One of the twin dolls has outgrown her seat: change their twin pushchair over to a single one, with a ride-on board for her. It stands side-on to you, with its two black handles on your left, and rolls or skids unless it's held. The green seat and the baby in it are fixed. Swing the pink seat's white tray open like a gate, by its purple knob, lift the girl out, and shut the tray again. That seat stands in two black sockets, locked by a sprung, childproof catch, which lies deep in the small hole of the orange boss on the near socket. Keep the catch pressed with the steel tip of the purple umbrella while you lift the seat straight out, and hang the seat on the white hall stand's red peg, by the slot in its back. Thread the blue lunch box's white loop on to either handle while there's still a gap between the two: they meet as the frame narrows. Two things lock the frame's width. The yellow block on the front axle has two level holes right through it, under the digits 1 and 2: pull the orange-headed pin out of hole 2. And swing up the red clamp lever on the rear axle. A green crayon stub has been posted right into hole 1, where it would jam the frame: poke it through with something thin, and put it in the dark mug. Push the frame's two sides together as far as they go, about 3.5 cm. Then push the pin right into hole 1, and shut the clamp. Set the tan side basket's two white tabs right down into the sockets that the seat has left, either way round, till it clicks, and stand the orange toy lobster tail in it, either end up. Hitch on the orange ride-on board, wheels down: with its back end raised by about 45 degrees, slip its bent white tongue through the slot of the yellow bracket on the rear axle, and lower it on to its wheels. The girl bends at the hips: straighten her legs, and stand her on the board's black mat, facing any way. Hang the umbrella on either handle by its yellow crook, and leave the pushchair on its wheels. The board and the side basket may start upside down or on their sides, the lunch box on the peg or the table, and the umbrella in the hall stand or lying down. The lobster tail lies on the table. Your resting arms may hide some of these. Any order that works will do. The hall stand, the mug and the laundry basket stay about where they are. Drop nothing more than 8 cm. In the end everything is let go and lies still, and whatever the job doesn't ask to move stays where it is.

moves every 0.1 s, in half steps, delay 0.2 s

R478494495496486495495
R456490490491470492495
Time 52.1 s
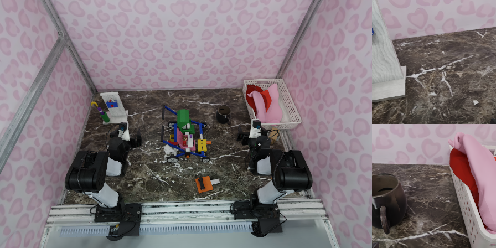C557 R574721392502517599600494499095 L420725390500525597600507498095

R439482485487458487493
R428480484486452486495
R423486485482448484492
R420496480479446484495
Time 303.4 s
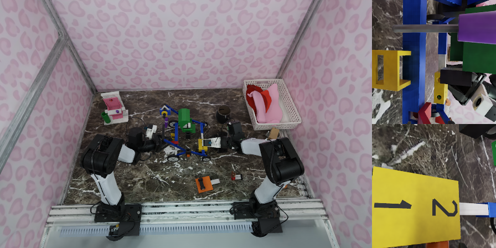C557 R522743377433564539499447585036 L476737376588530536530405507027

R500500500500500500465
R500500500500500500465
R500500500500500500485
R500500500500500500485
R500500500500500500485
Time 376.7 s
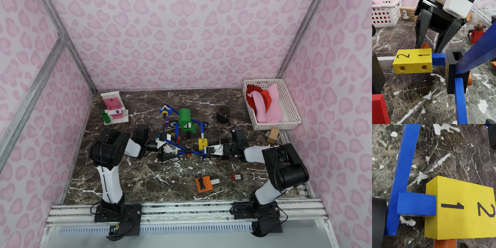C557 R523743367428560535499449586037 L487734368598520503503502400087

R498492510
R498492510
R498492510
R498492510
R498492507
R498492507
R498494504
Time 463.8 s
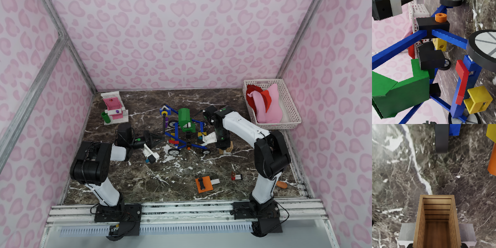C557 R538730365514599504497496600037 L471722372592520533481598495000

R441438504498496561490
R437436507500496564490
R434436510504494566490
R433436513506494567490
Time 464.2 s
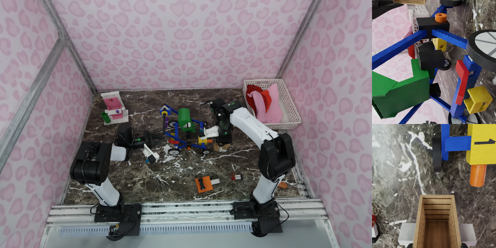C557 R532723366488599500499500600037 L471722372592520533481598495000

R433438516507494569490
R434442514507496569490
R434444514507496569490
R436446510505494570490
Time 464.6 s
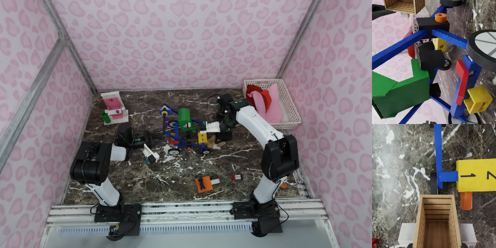C557 R526718369462593500499500600037 L471722372592520533481598495000

R438444512506494572490
R438442512506494572490
R438440512509494572490
R438438512509494572490
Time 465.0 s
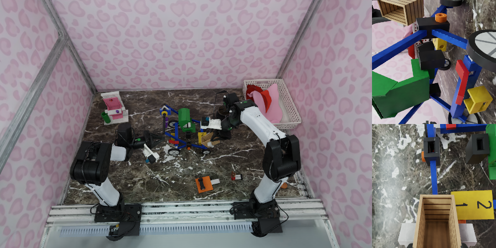C557 R521715370439579498500502600037 L471722372592520533481598495000

R440442512509496572490
R442442514509496572490
R444448514508496573490
R444450514509496575490
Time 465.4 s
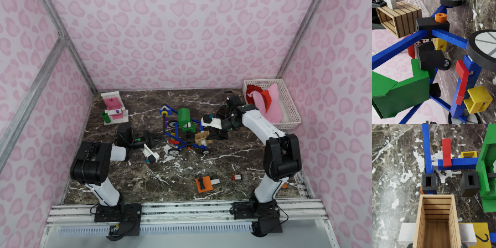C557 R515714371420560498499502600037 L471722372592520533481598495000

R446456515509496565490
R449458516510496554490
R450456517512494544490
R454458514512492537490
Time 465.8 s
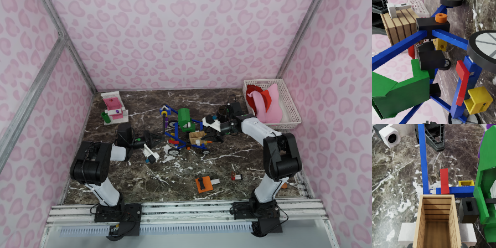C557 R511714372409541500501503600037 L471722372592520533481598495000

R458462505510490528490
R463466502510490522490
R468470498508492517490
R471478495504492515490
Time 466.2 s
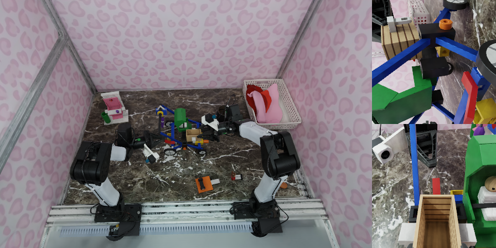C557 R506713375405530502502500600037 L471722372592520533481598495000

R475482494503492513490
R478484495503492510490
R482482494503492510490
R484480493503494510490
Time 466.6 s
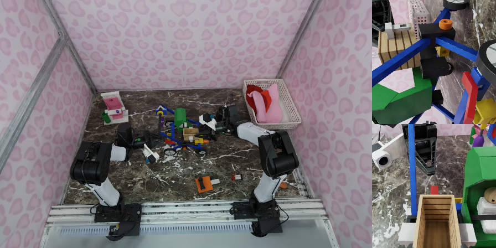C557 R504713376404528502502499600037 L471722372592520533481598495000

R487480493503494510490
R488480492503494510490
R489480493505492509490
R488480492505492509490
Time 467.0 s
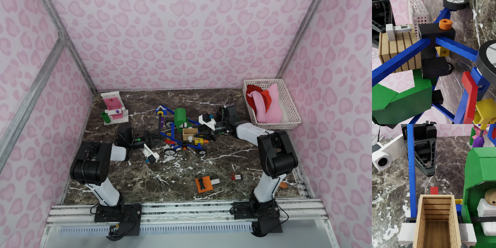C557 R503713376404528502502499600037 L471722372592520533481598495000

R488480492505492509490
R488480492503492507490
R488480492505492509490
R488480492505492509490
R488480492503492507490
R489480493505492509490
R489480493505492509490
R488480492503492507490
R488480492503492507490
R489480493503492507490
R489480493503492507490
R488480492503492507490
R488480492503492507490
R489480493503492507490
R489480493503492507490
R488480492503492507490
R488480492503492507490
R488480492503492507490
R489480493502492509490
R489480493503492507490
R489480493503494507490
R491480495503494507490
R491480495503494507490
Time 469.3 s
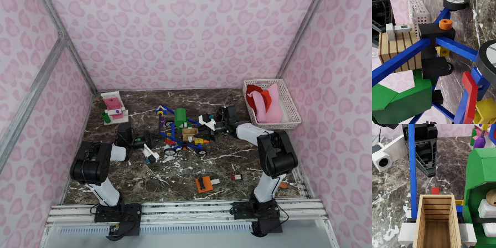C557 R503713375404527502501500600037 L471722372592520533481598495000

R492480496503494507490
R492480496503494507490
R492480496503494507490
R492480496503494507490
R492480496503494507490
R492482496503496507490
R494484499505496506490
R496486501
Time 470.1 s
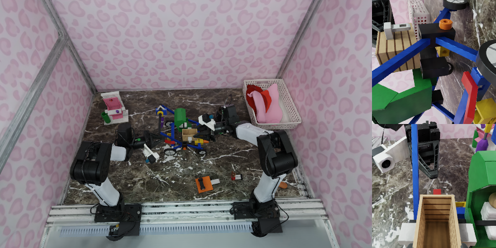C557 R502713375403526500500500600037 L471722372592520533481598495000

R498490501
R500492503
R500492503
R500492503
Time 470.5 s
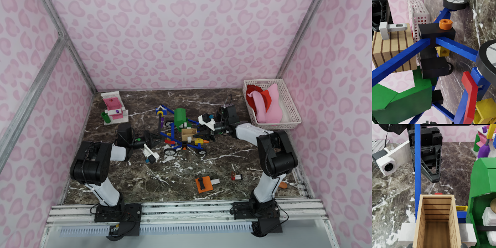C557 R502712374403524499499499600037 L471722372592520533481598495000

R500492503
R500492503
R500492503
R500492503
R500494503
R500494503
R500494503
R500494503
R500494503
R500496503
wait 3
R490500500
R483502501
R483502501
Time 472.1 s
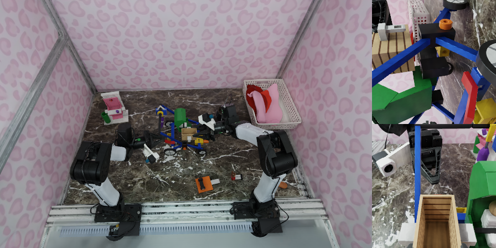C557 R502711375403524499498498600037 L471722372592520533481598495000

R481508502
R484512505
R482516507497504497490
R485520507499506496490
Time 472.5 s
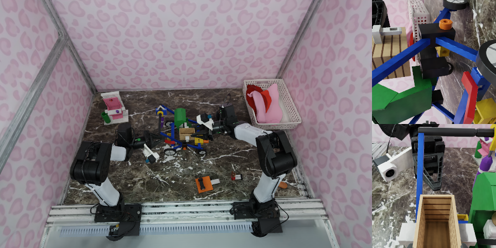C557 R499710374403522497496496600037 L471722372592520533481598495000

R489522509499506496490
R493524508498508494490
R496528508497508493490
R499528506495506494490
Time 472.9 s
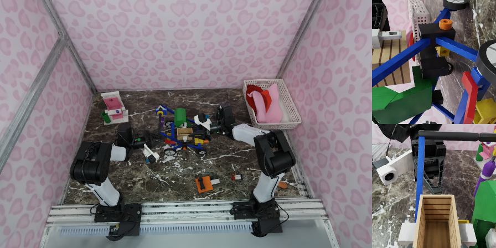C557 R497710374402521497496495600037 L471722372592520533481598495000

R501528504495506494490
R501526504495506494490
R503522503495506494490
R503522503495506494490
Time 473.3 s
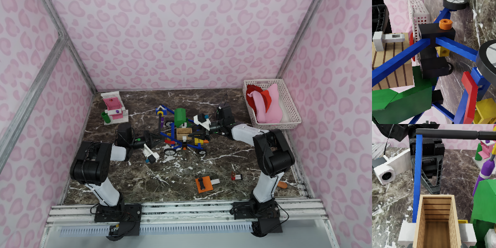C557 R496710374402522498496495600037 L471722372592520533481598495000

R503522503495506494490
R503524503495506494490
R503522503495506494490
R503524503495506494490
R503522503495506494490
R503522503495506494490
R503524503495506494490
R503524503495506494490
R503524503495506494490
R503524503495506494490
R503524503495506494490
R501522502496506495490
R502518499496504495490
R500510497
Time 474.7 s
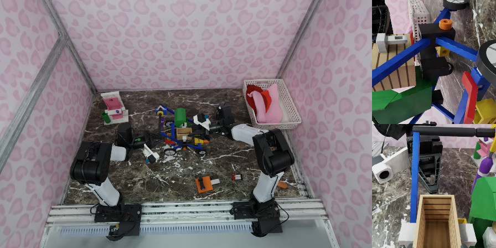C557 R496712375403523499498496600037 L471722372592520533481598495000

R502504499
R500504497
R500504497
R500504497
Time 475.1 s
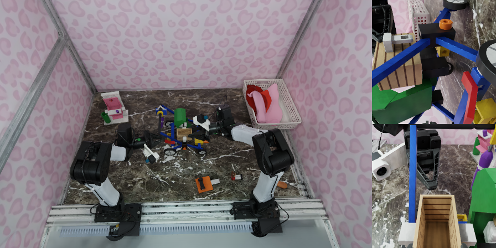C557 R496713375403524500499496600037 L471722372592520533481598495000

R500504497
R500504497
hold
R500504497
R500506497
R500508497497498500490
R500506497
R500504497
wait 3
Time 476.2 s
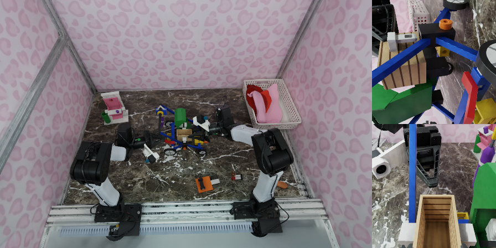C557 R496714375403524500499497600037 L471722372592520533481598495000

R500506497
R500512497
R500512497
R500512500
R500508500
R500508500
R500508500
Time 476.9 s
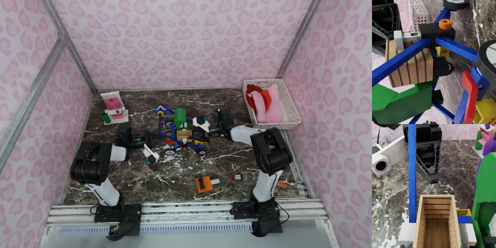C557 R496716375403525499499499600037 L471722372592520533481598495000

R500506500
hold
hold
hold
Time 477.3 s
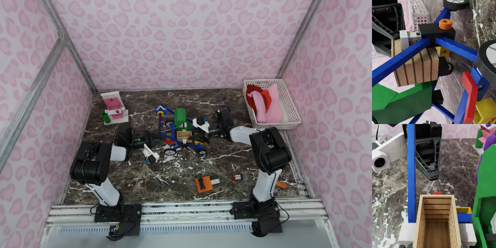C557 R496718375403525499499499600037 L471722372592520533481598495000

hold
hold
hold
hold
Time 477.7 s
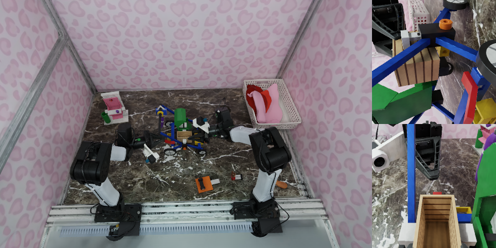C557 R496718375403525499499498600037 L471722372592520533481598495000

hold
hold
hold
hold
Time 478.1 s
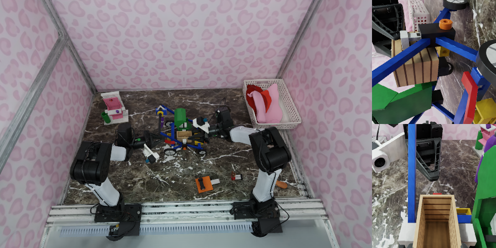C557 R496718375403524499498497600037 L471722372592520533481598495000

R500508500
R500514500
R500518500
R500520500
R500512500
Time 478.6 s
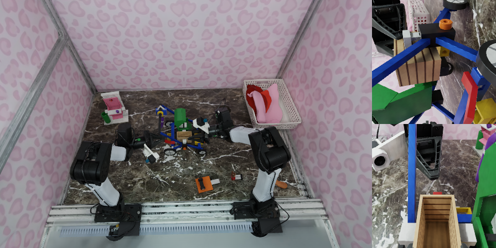C557 R496719375403524499498497600037 L471722372592520533481598495000

R500518500
R500522500
R500524500
R500526500
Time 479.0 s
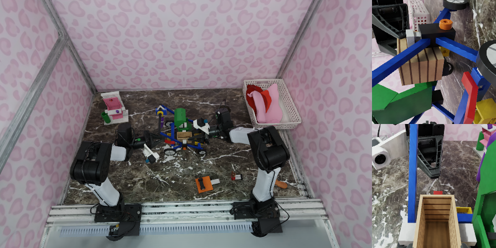C557 R496719374403523498497496600037 L471722372592520533481598495000

R502526499496504495490
R502526499493504495490
R502526499493504495490
R503526500492504493490
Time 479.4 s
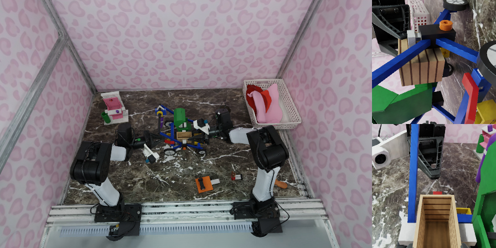C557 R496720375402521498497494600037 L471722372592520533481598495000

R502526499492504493490
R503526500492504493490
R503526500492504493490
R503526500492504493490
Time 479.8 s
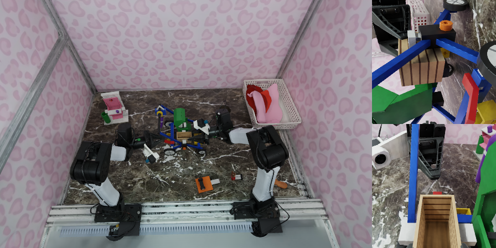C557 R496720375402521498497494600037 L471722372592520533481598495000

R502526499491504492490
R503526500491504492490
R503526500492504491490
R503524500492504491490
R503526500491504492490
R503524500491504492490
R503526500491504492490
R503524500492504491490
R503524500492504491490
R502526499491504492490
R503526500491504492490
R503526500491504492490
R503526500491504492490
R503526497491504492490
R503524500492504491490
R503524500491504492490
R503524500491504492490
R503524500491504492490
R502524499491504492490
R502528499488504489490
R500530500487504487490
R500532503487504484490
R500534503486504483490
